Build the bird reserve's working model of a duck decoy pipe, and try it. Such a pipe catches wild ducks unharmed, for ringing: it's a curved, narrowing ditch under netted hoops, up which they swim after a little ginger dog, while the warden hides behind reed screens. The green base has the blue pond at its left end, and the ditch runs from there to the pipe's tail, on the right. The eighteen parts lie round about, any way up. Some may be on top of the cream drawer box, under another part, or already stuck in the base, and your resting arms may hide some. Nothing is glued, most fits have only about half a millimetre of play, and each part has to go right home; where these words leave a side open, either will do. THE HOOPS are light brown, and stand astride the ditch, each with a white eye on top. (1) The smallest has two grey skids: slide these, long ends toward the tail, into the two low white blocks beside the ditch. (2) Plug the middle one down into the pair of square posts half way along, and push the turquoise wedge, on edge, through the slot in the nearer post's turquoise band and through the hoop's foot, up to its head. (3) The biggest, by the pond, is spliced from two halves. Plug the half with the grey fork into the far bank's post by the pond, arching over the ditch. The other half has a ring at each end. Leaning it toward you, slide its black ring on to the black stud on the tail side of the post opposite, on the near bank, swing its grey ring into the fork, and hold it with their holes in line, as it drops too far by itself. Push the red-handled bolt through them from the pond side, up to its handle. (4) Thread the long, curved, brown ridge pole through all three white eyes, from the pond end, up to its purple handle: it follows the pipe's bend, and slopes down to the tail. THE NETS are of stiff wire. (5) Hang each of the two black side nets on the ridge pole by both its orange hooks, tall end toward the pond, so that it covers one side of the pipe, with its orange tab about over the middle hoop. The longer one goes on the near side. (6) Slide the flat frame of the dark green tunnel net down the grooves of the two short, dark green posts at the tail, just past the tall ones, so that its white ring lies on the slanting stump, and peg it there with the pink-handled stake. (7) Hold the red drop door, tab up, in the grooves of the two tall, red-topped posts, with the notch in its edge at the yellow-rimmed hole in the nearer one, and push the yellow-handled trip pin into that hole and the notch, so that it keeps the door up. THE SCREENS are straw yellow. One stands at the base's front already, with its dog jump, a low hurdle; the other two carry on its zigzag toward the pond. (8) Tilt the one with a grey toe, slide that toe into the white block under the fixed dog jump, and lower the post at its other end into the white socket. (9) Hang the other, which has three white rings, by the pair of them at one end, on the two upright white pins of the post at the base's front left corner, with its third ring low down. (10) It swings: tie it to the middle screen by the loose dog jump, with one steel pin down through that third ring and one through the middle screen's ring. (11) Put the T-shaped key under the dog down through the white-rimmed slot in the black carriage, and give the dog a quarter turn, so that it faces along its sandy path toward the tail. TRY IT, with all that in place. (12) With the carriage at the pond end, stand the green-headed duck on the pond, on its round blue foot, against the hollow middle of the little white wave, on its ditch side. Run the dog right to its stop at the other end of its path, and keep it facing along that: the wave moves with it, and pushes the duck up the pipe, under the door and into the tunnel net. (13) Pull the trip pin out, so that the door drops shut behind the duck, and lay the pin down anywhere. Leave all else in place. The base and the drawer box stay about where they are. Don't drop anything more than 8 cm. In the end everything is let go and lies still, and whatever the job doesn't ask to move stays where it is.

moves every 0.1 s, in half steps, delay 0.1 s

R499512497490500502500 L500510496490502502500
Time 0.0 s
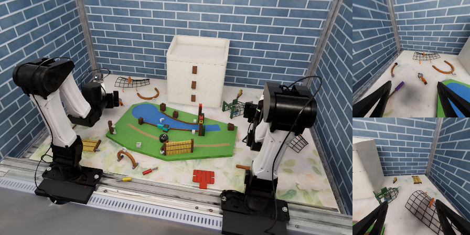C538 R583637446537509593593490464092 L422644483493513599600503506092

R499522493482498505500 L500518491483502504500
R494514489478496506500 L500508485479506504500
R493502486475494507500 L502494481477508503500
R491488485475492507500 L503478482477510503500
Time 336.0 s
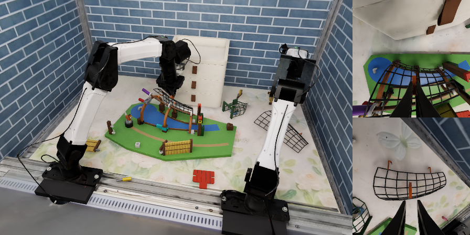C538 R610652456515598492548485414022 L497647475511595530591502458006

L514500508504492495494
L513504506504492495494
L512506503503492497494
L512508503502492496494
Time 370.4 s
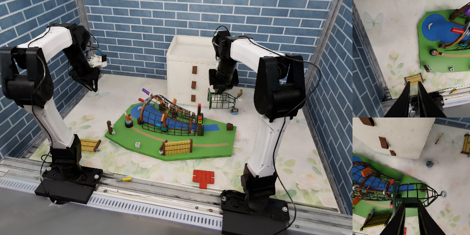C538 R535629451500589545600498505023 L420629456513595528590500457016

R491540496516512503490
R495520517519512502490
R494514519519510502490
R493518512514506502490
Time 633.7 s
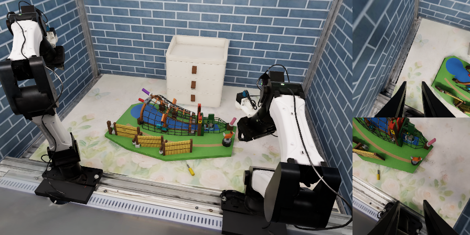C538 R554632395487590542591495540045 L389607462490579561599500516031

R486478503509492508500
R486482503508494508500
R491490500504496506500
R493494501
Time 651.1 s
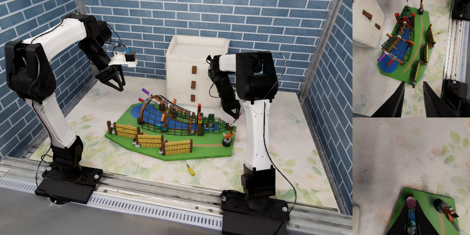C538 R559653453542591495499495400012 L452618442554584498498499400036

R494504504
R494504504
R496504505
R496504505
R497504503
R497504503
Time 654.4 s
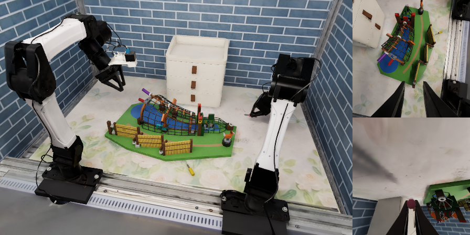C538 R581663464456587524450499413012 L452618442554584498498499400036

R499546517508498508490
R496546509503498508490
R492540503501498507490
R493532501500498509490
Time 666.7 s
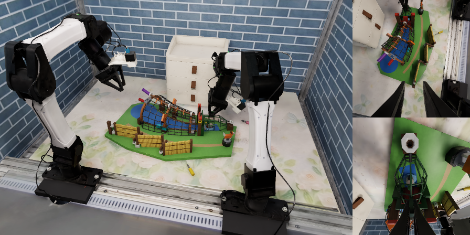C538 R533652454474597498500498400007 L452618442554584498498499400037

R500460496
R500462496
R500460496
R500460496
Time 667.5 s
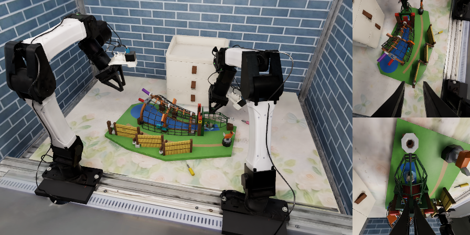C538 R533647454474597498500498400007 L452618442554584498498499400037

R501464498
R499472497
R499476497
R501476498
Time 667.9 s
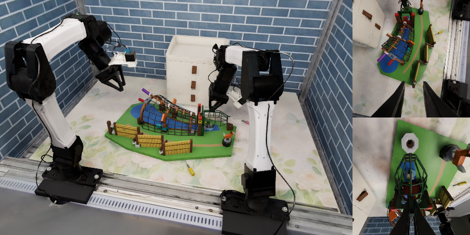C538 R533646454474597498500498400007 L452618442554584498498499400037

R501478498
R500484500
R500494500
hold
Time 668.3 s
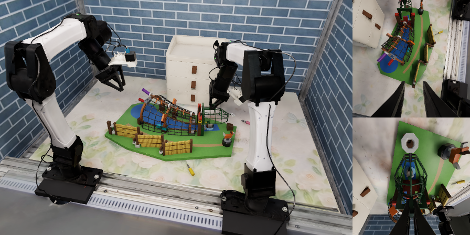C538 R534642454474596499500499400007 L452618442554584498498499400037

R499504502
R499504502
R499504502
R499504502
R499504502
R499504502
R499504502
R499504502
R499504502
R499504502
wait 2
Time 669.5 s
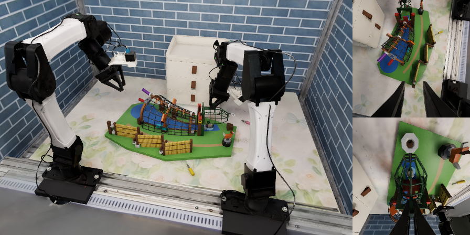C538 R534642454474596500500500400007 L452618442554584498498499400037

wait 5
R519498495498498499494
R538494493498494499494
R566494494500492500494
R587494494501492498494
R589494495503494499494
R585500485501492498494
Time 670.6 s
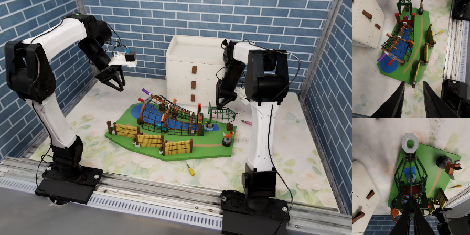C538 R545642455474597500501501400007 L452618442554584498498499400037

R582506477500492500494
R587512470498492499494
R567506472500494500494
R565504471502492501494
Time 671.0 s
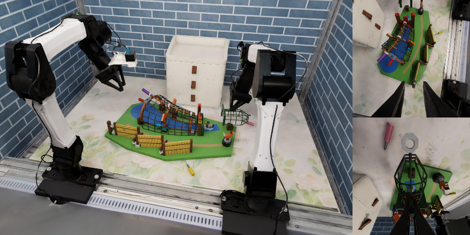C538 R558645453474597500501500400007 L452618442554584498498499400037

R567504466502492501494
R575504463502492501494
R586504463504496500494
R586506463507496499494
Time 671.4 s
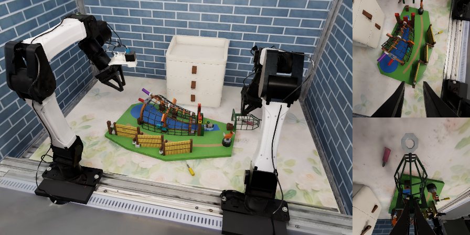C538 R569648449474596498501499400007 L452618442554584498498499400037

R576508465509496500494
R555502474509494500494
R535510480507496499494
R521518483504496500494
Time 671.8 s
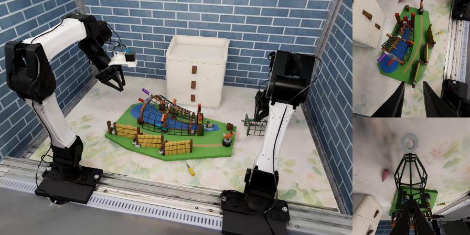C538 R580651445474596500500500400007 L452618442554584498498499400037

R514522482502498501494
R512516488
R512514492
R508516492
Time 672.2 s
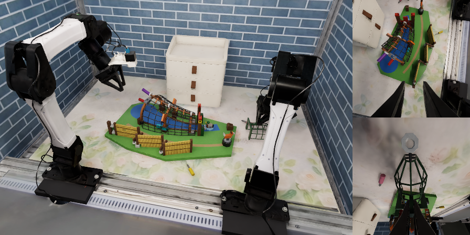C538 R581654443473596500501500400007 L452618442554584498498499400037

R506518492
R503514493
R503514493
R502516490499502502494
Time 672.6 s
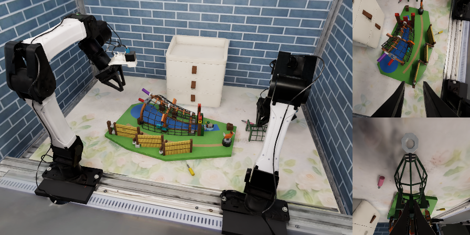C538 R581656443474597501501501400007 L452618442554584498498499400037

R501518487
R501516487
R502510490
R502506490
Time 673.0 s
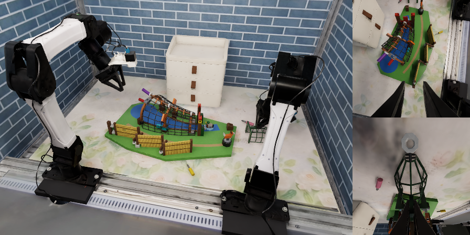C538 R581658443474597500501501400007 L452618442554584498498499400037

R504504491
R502504490
R502504490
R502502490
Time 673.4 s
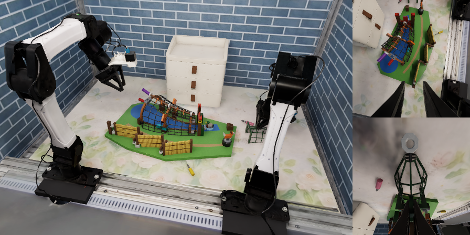C538 R581659442474596500501501400007 L452618442554584498498499400037

R501500494
R501502494
R501502494
R499502493
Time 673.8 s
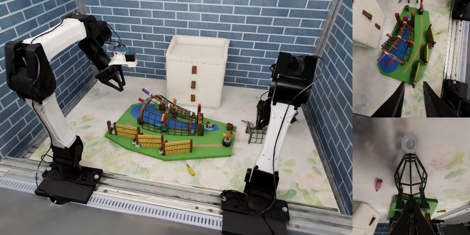C538 R581659442473596501500501400007 L452618442554584498498499400037

R498502495
R498502495
R499502497
R497502497
R499502497
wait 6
R499500497497500501514
R498500499497500501512
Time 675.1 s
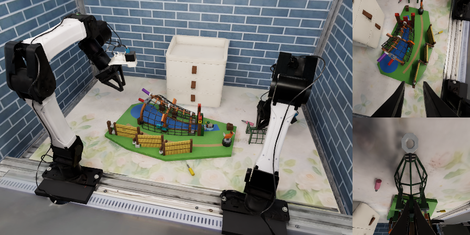C538 R581659441473596500500500400008 L452618442554584498498499400037

R500500500499500502510
R502500505
R502500510
R502498510
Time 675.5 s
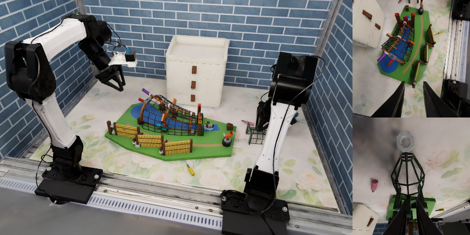C538 R581659440472596498500498400018 L452618442554584498498499400037

R503486503503498499500
R504472500500498500500
R509450495498500499500
R513430495498504499500
R493434517503506497519
R470444539506508496519
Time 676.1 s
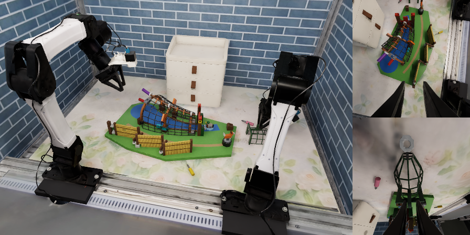C538 R582653441472596498499497400026 L452618442554584498498499400037

R460456548509508495510
R439470550509508495500
R429486543505508498500
R420494544503508497500
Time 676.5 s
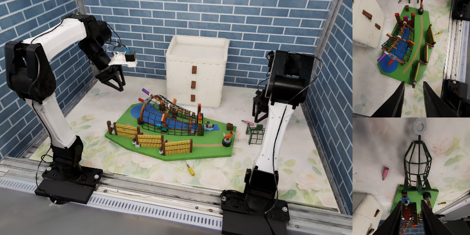C538 R574650447473596499499499400036 L452618442554584498498499400037

R443494536505508498500
R443498536504510500500
R438500537504510500500
R422504538504510500500
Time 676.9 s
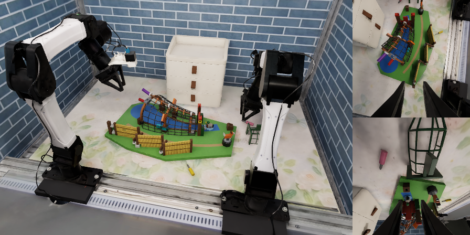C538 R564651450474596499498498400036 L452618442554584498498499400037

R436500533506506501500
R434498532506508501500
R433500530506508501500
R422502529506508502500
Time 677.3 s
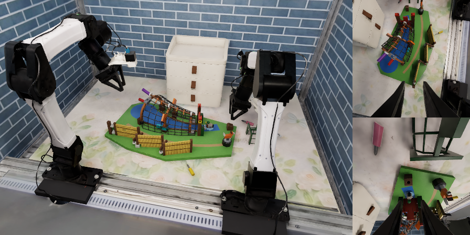C538 R554652452474597499499498400036 L452618442554584498498499400037

R432502525506506502500
R440504524507506503500
R451506522507506503500
R453508519507504503500
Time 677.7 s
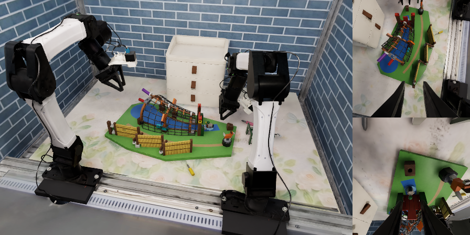C538 R544653455474597500498500400036 L452618442554584498498499400037

R452512514
R457512510
R468512508
R479512504502502501500
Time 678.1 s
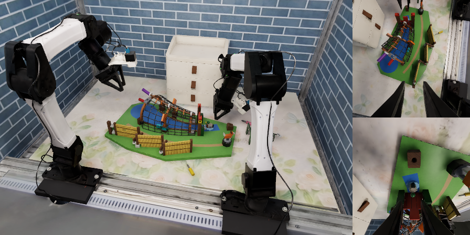C538 R538654456474596501499501400036 L452618442554584498498499400037

R482516501
R484518497499502502500
R482518497497500501500
R481516498
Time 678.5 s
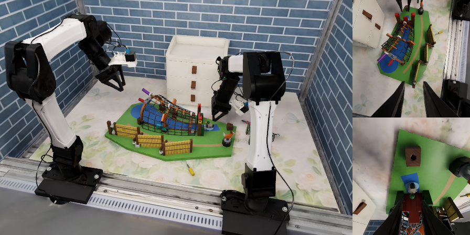C538 R537656455474597501499500400036 L452618442554584498498499400037

R483512499
R485508500
R488504502
R490504502
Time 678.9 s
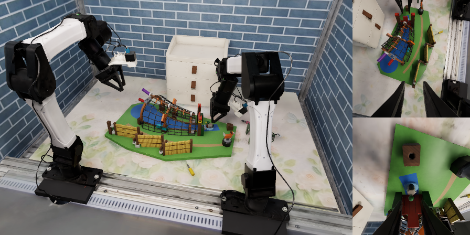C538 R536658455474597499500499400036 L452618442554584498498499400037

R491504500
R491504500
R491502500
R493500501
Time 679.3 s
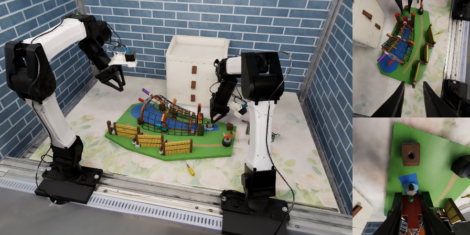C538 R536658455474597500499499400036 L452618442554584498498499400037

R497498501
hold
hold
hold
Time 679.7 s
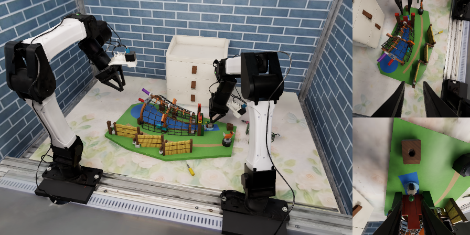C538 R535658455474596500499500400036 L452618442554584498498499400037

R497512503500502500500
R493522506
R491528507500504500500
R492526508
R493524506
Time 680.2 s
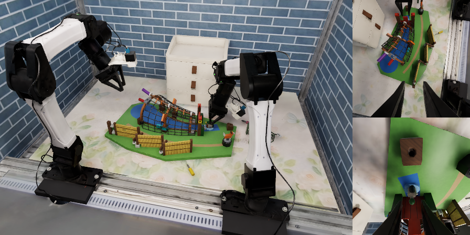C538 R534661455474596500498499400036 L452618442554584498498499400037

R494520504500502500500
R494520499
R494522499498502499500
R494522498
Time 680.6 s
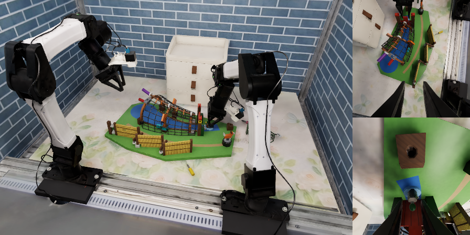C538 R534664455474596500497500400036 L452618442554584498498499400037

R496518500496502498500
R497514501
R497508501
R499504502
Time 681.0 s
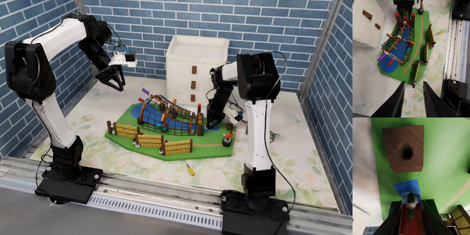C538 R533666455474597499496498400036 L452618442554584498498499400037

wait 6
R500498504
R500496504
R500496504
R500496504
R499496502
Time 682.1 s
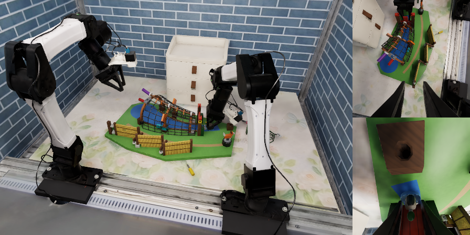C538 R533667455474597499496497400036 L452618442554584498498499400037

hold
hold
R500498500500500500464
R500498500500500500464
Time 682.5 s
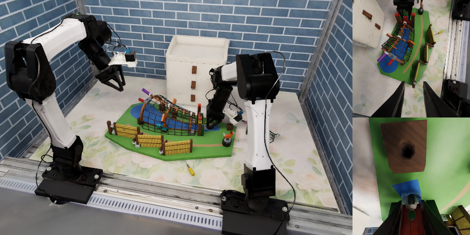C538 R533667455474597499496498400019 L452618442554584498498499400037

R500498500500500500482
R500498500500500500482
R500498500500500500482
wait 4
R504488495498500499490
R509476489496500500490
R514458487494500499490
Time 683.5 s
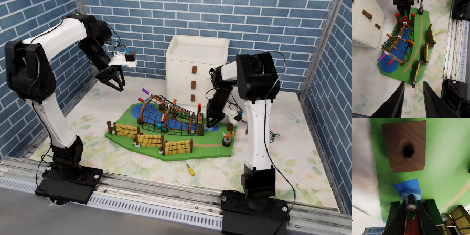C538 R533666455474597498496497400019 L452618442554584498498499400037

R518444484494500499490
R518422477494496499490
R525406472494492498490
R506382461499476497490
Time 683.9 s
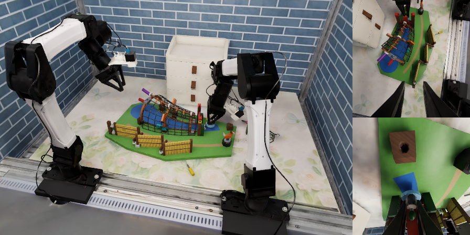C538 R534659454475597494496493400019 L452618442554584498498499400037

R485368450505462498490
R460378431506442496490
R444396413504428495490
R438426408502414494490
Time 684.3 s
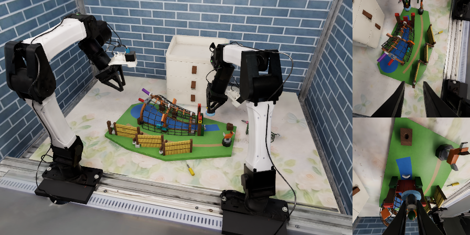C538 R528641448476597493518497402019 L452618442554584498498499400037

R441448409502406496490
R448472423502402496490
R452484435503400499490
R455498448503398499490
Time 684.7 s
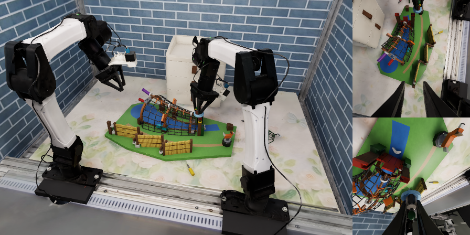C538 R515636436482597483561497420019 L452618442554584498498499400037

R455510452500398500490
R455524452499398497490
R454530450497398497490
R452524444499398497490
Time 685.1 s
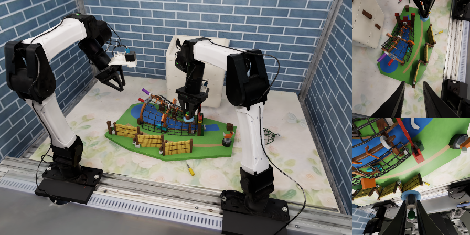C538 R505638427491597476591498459019 L452618442554584498498499400037

R450516444501400498490
R452510440503400499490
R453510438503400499490
R457514438503398497490
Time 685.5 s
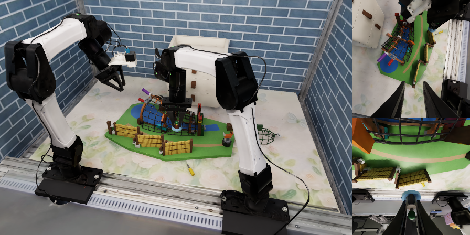C538 R495639416503597476600499508019 L452618442554584498498499400037

R459516439503398497490
R464524443503398497490
R467530446502398496490
R471548457502398496490
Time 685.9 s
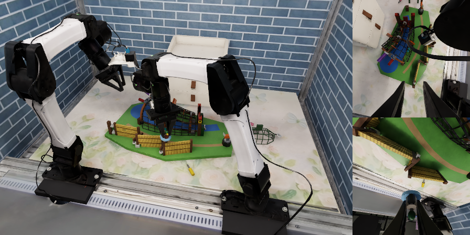C538 R486641404513598483583499555019 L452618442554584498498499400037

R471566466500398496490
R478596475498408495490
R481618483496418494490
R496616489496442494490
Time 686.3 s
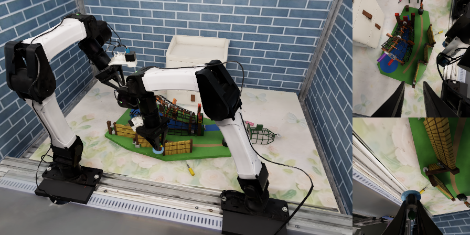C538 R483652397521597489550499587019 L452618442554584498498499400037

R504604495496462494490
R506574501499480497490
R502556505500488500490
R504544502500492500490
